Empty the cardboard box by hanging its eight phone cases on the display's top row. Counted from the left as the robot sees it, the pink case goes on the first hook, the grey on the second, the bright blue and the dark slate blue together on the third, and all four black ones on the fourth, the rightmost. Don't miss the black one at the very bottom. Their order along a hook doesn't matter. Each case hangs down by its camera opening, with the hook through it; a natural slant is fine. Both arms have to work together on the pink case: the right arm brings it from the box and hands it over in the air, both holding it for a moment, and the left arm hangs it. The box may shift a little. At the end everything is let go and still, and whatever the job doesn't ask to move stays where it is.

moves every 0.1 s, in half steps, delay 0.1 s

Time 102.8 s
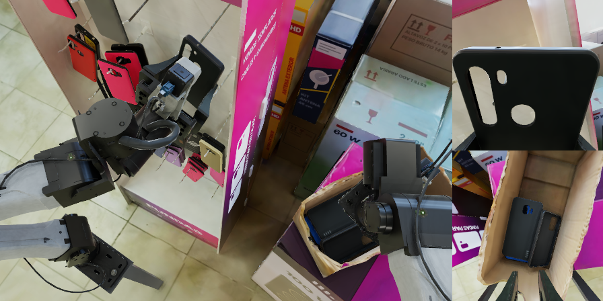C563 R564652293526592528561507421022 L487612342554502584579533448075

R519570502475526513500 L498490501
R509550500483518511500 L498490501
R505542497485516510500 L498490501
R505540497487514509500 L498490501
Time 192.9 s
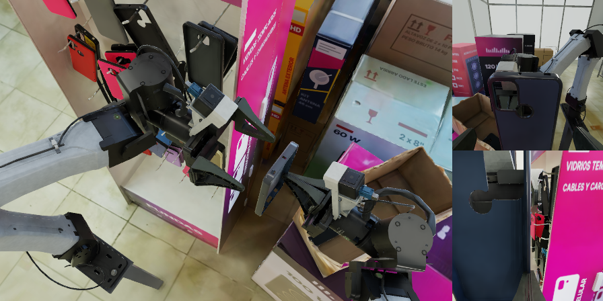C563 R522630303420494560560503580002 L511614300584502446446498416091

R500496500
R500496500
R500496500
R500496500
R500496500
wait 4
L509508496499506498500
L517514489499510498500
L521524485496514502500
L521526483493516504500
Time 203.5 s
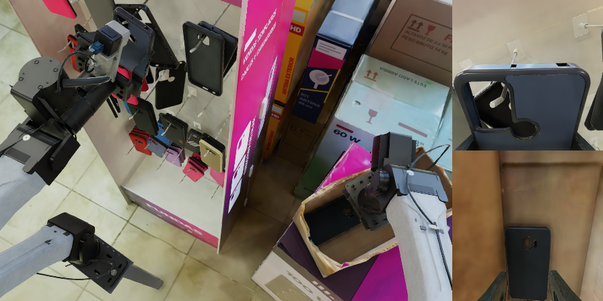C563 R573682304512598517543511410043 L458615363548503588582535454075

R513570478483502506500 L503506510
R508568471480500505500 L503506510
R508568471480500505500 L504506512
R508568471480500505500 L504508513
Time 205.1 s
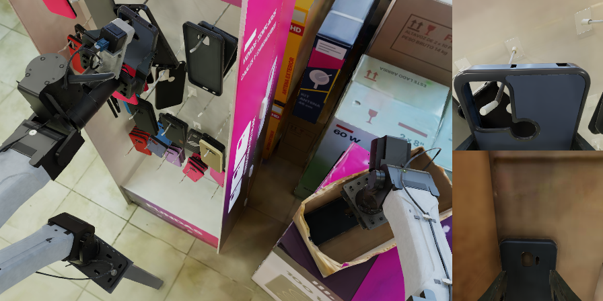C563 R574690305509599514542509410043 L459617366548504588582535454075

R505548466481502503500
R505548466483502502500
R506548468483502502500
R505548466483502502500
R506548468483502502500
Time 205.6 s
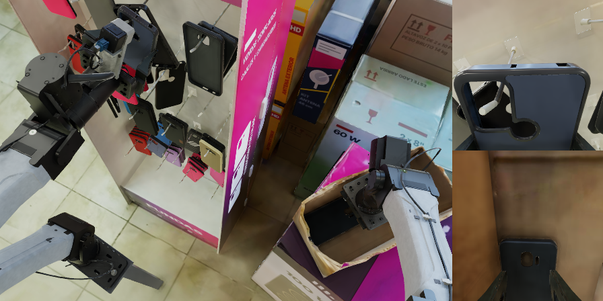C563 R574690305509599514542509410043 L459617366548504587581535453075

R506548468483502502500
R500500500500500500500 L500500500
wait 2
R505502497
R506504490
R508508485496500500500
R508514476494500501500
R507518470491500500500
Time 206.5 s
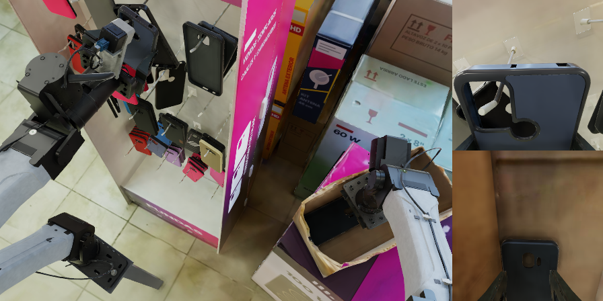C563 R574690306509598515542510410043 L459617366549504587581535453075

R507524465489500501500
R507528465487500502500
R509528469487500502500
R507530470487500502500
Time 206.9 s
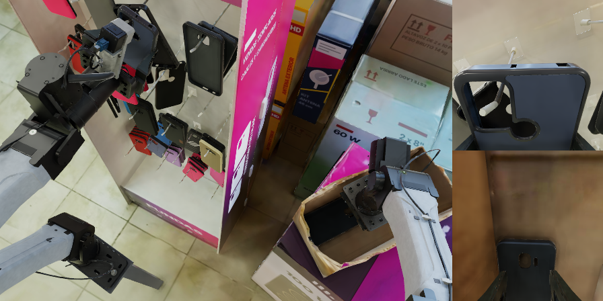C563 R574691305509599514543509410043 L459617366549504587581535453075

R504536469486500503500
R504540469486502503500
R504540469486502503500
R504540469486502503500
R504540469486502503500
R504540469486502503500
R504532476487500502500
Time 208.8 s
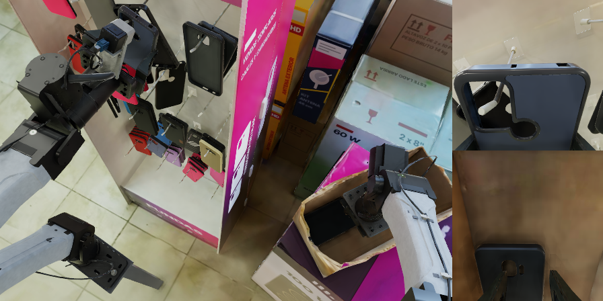C563 R575696301508599508542504409043 L459617366549504587581535453075

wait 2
R501506497497500499500 L503502505
R500512496496500500500 L508504512
R500516496494500501500 L511508517
R500516496 L513512521
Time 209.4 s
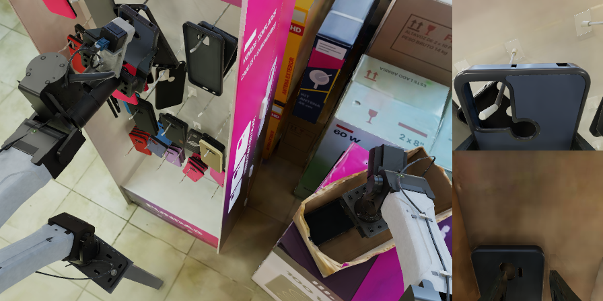C563 R574697301507599507542503409043 L460617367549503587581535454075

R501514497496498500500 L513510521
R501514497 L513508522
R501510497 L513506522
R501504497 L513504522
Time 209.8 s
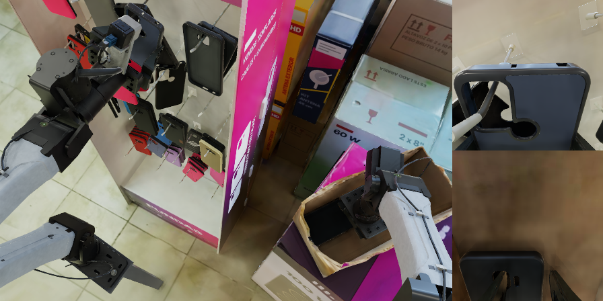C563 R574700300507600504542501409043 L461619370549504587581535453075

R501504497 L512500519
R501504497 L511498517
R501504497 L511492517
R501504497 L513492518
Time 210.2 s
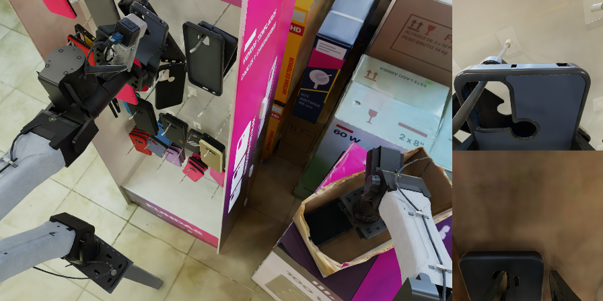C563 R574700300507600504542501409043 L463621373548504587581535453075

R501504497 L513494516
R501504497 L509494513
R501504497 L507494510
R501504497 L506494508
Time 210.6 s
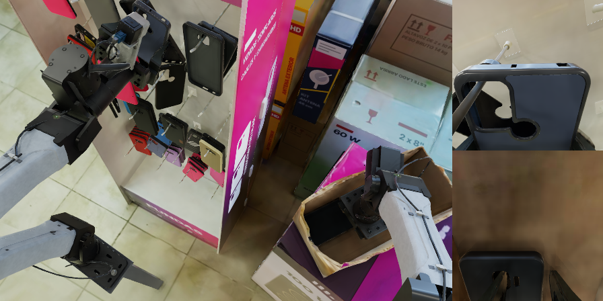C563 R574700300507600504543501410043 L464621374549503587581535453075

R501504497 L506494508
R501504497497500499495 L506494508
R501504497497500499495 L506494508
R499502498498500501494 L504492507
R500500500500502500494 L500492504
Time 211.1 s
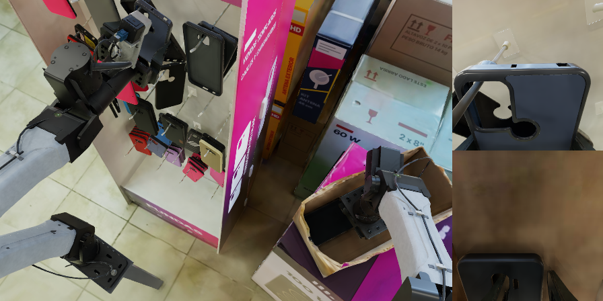C563 R575700300507600504543501410038 L464621375549504587581535453075

R500500500500502500494 L499492503
R499500498500502500494 L498492501
R499500498500502500494 L498492501
R499500498498502501494 L500492500
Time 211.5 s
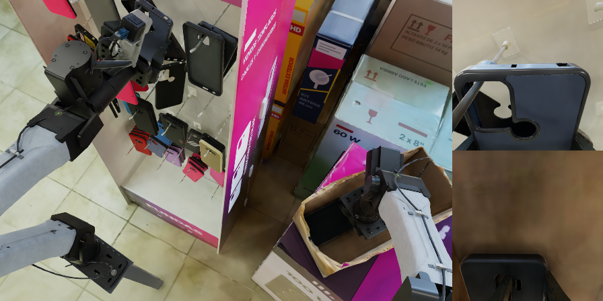C563 R575700300507600504543501410031 L464621375549504587581535453075

R498500496498502501495 L500492500
R500500500500502500495 L500492500
R500500500500502500507 L498492501
L498492501
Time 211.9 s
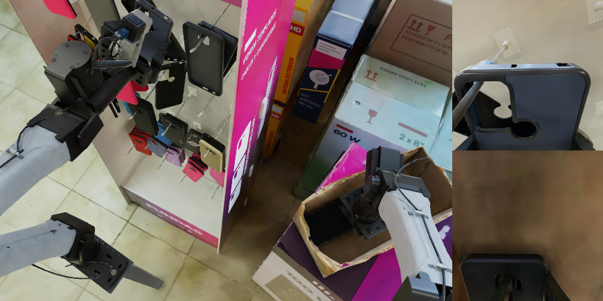C563 R575700300507600504543501410030 L464621375549504587581535453075

L500494500
L500494500
L500494500
L500494500
L500494500
L500494500
L500494500
L500494500
L499494498
L499494498
L499494498
R503484501 L499494498503500501514
R504470503 L499494498503500501512
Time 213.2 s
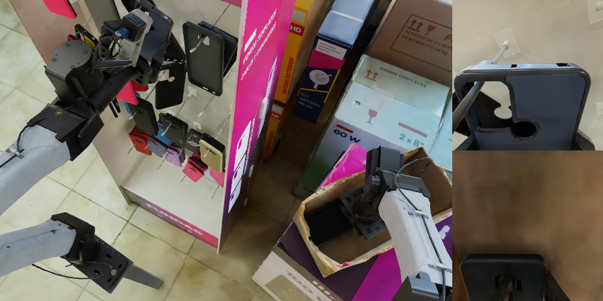C563 R575700300507600504542501409030 L464621375548504587581535453076

R510450502499498498500 L499494498502500499508
R520434513505498497500 L499494498
R531414522513496496500 L499494498
R541402524517496494500 L499494498
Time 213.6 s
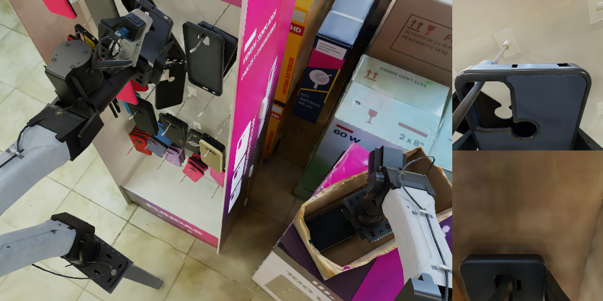C563 R575697296506600497541495409030 L464621375548504588581535454086

R539386525520494490500 L493496486
R535370529522494487500 L485500474
R525376532524492486500 L483500471
R522366536528492484500 L478510462
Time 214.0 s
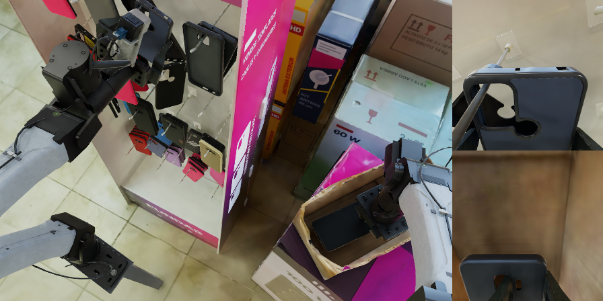C563 R579689295507600495540493409030 L464619374548502588582536454086

R521358532529494481500 L477532458
R518362531529494481500 L478540462493500504500
R513356527538486481500 L472536449495502503500
R507352523543478483500 L464536437495502503500
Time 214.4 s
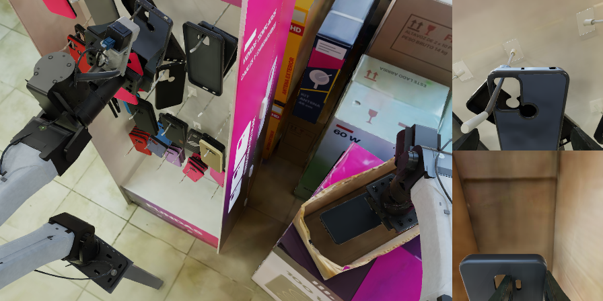C563 R582678297512599499541494409030 L461617367548501588582536455086

R503370519538478487500 L470534448
R496378515543472487500 L483528444496510502506
R493390517547466490500 L494538434490520503506
R481394507548458494500 L512538431487532502500
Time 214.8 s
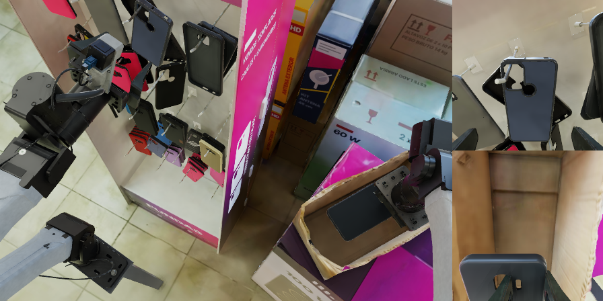C563 R583665299517598514548504413030 L455618358549502587581536454090

R473398500547456495500 L531522437488542499500
R462406499547454496500 L547522447486548498500
R453412501547452496500 L553518449483552497500
R445416501546452497500 L555500445486554494500
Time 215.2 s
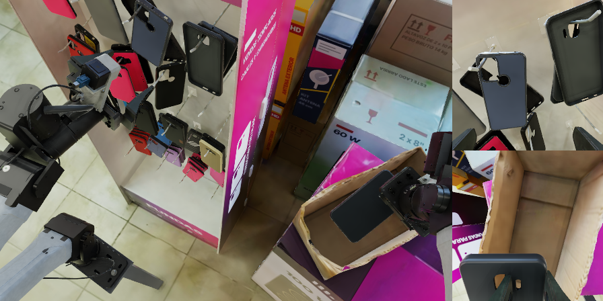C563 R580656300515592537563520425030 L459620349563507578572533439091

R440416501546452497500 L555492445487554493500
R434418502547452496500 L555492445487554493500
R428418500547452496500 L553494444486552494500
R428418498547452496500 L552494443486552494500
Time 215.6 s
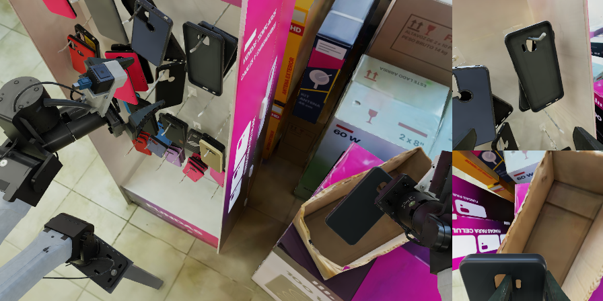C563 R574650300508583556576532443030 L466619343580509560556528422091

R424416500549450495500 L551494441486554494500
R420416500548448494500 L552494438485554496500
R416416497548448494500 L551494436485554496500
R415416496548448494500 L551492436487554496500
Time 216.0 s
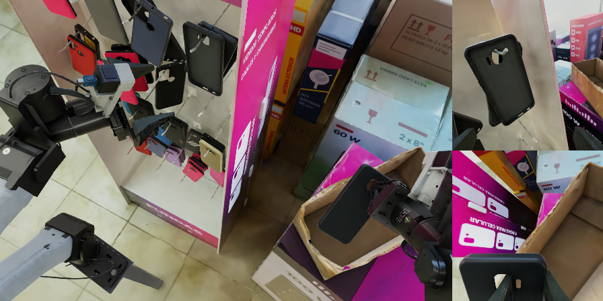C563 R567644301497570571585539464030 L474618336591511539537522410091

R416418493548448494500 L546492436486554494500
R415418491548448494500 L545492437486554494500
R414418489548448494500 L545488437486552494500
R413416488549448495500 L544486436487552496500
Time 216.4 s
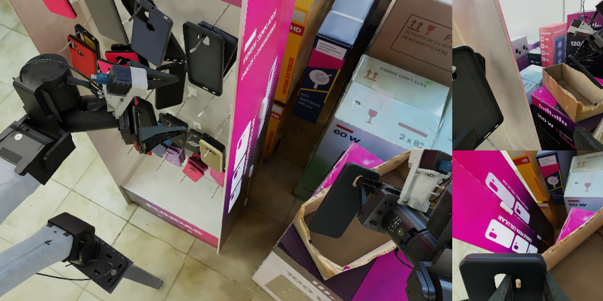C563 R559638303484555582590542490030 L482618329598511515514515402091

R414416485551448495500 L540484437487552496500
R413416483550448493500 L538484438488552495500
R411418480548448494500 L537486439487552493500
R412418477548448494500 L536486437486552494500
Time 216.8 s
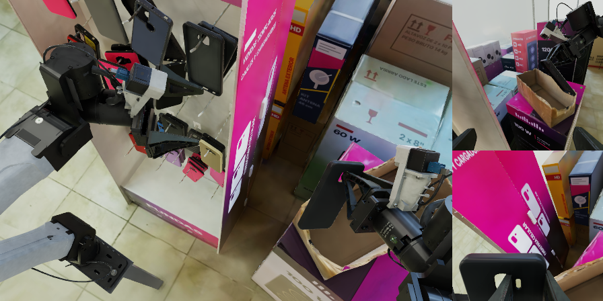C563 R550632304468538587590541516030 L490617322599510490490508401091

R413420474548448494500 L534488438485552496500
R414420471549448491500 L532490439483552497500
R413422470549448491500 L530490440484552499500
R415426469547450492500 L536494437482548500500
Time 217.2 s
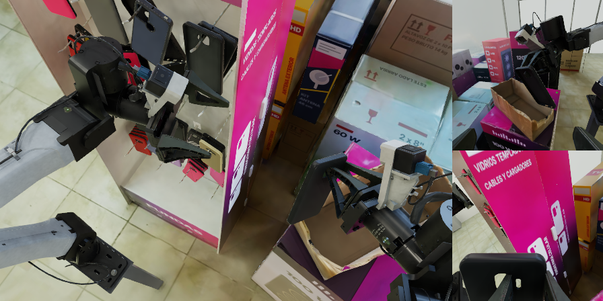C563 R541624305451520585585533541030 L498615315594506466466504406091

R419436469543452492500 L537496439485544501500
R436454471530462494500 L523500453486532503500
R443462475529464495500 L520504463487520506500
R444458477530464494500 L520504468491514504500
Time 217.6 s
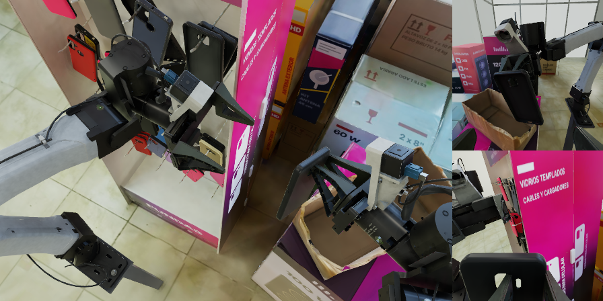C563 R533618304438507578577522559030 L504614308586502450450501414091

R443458475529466495500 L521504471495510503500
R453466474522472496500 L514506484496506502500
R460464473521476496500 L513504489
R462464474520478495500 L513502491
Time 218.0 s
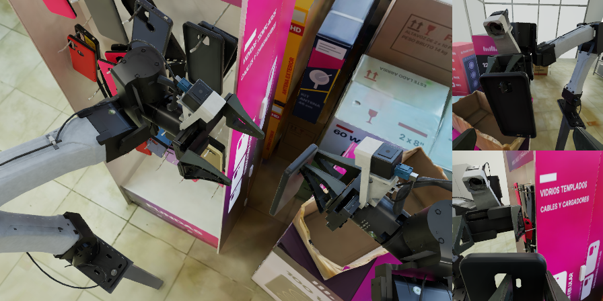C563 R528615304429499570570513571030 L507615302583502444444498417091

R462466477518478496500 L516504492
R463462476521478496500 L516504492
R464458478522478496500 L517502494
R464458478522480496500 L514502493
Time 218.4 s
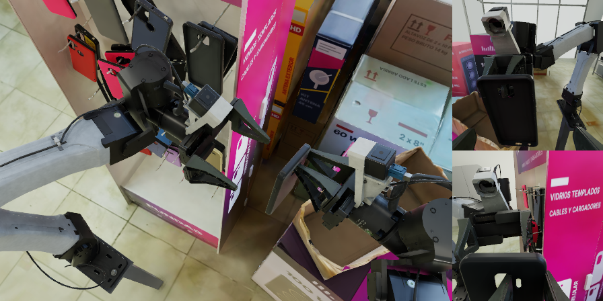C563 R525614304424496565565509576030 L510616301582502443443498418091

R469458478521482496500 L512502496
R473458478516486496500 L508500498
R478460478514488497500 L504500500
R479460477514490497500
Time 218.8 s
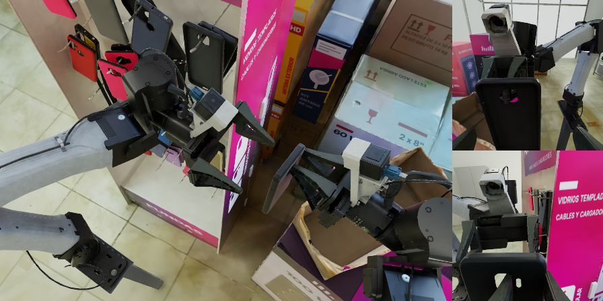C563 R523614303422495562562507578030 L511616300582502443443498418091

R480460479514490497500
R480460479514490497500
R480460479514490497500
R481460480516490496500
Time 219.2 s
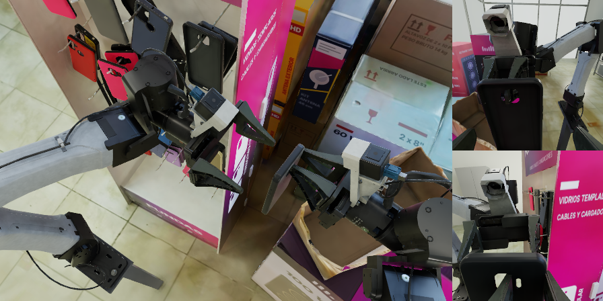C563 R523614303421494562561507579030 L511616300583502444444498417091

R481460480516492496500
R483462479513492496500
R483460479513492496500
R482460478516492496500
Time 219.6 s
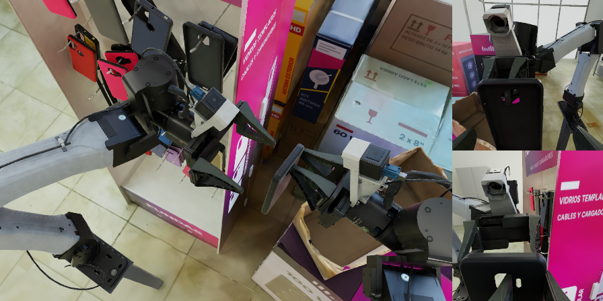C563 R523614303421494561561507579030 L511616300583502444444497417091

R482458478516492496500
R483458479516492496500
R500500500500500500500
hold
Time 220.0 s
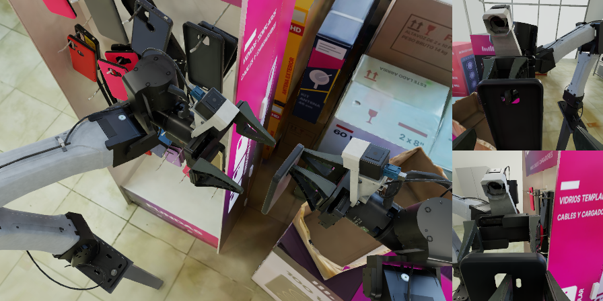C563 R523614303421494561561507579030 L511616300583502444444497417091

R498496496
R495486489
R494480487508498498500
R494480487508498498500
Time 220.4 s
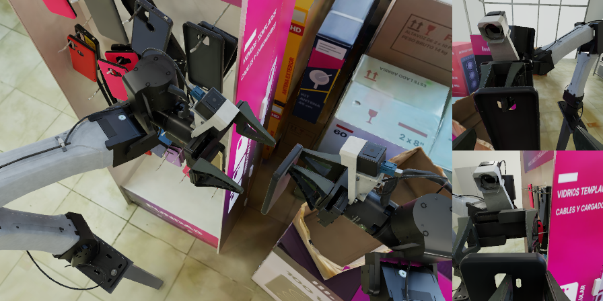C563 R523616304421496562561510579030 L511616300583502444444497417091

R487464479513496498500
R480450470518492496500
R477436462524490495500
R471420452530488492500
R472422454530488492500
R476430461526490494500
R480440470524492495500
R483444471522492496500
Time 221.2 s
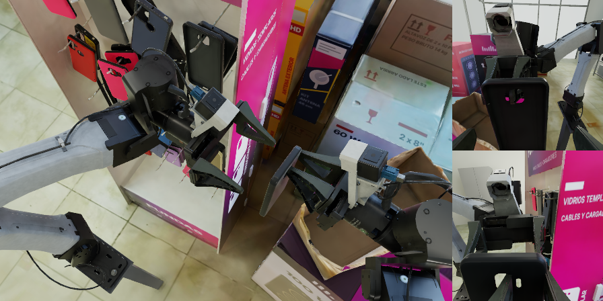C563 R522613302420494560560507580030 L511616300583502444444497417091

R484444472521492494500
R484448472520492495500
R484448472520494495500
R484446472520494495500
R484446472520494495500
R484446472520492495500
R484446472520492495500
R484446472520492495500
R484446472520494495500
R484446472520494495500
R500500500500500500500
hold
